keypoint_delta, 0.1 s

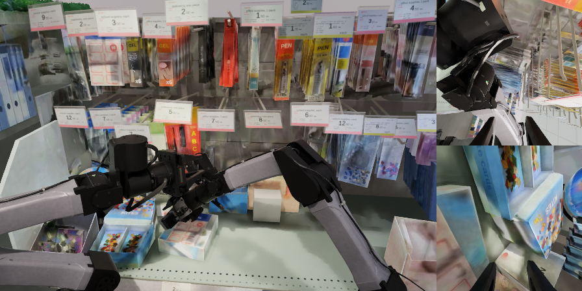R -147 556 819, -72 63 28, -59 -77 23, 36. L -49 330 691, 75 7 66, -11 -97 22, 35. Camera 642, 0 38 93, 100 0 0

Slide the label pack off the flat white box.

R499506497503502500498495502 L500500500500496501500504499
